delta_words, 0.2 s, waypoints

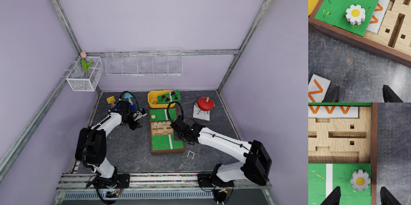R 161 770 363, -4 90 43, 100 1 7, 50. L -110 787 462, 51 82 26, 45 1 -90, 57. Camera 877, -1 77 64, 100 1 0

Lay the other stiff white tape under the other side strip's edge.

R left 2 down 17 away 7 tipnear 1 close 1 L left 45 down 1 away 14 tipnear 3 cw 9 tipleft 7 open 3
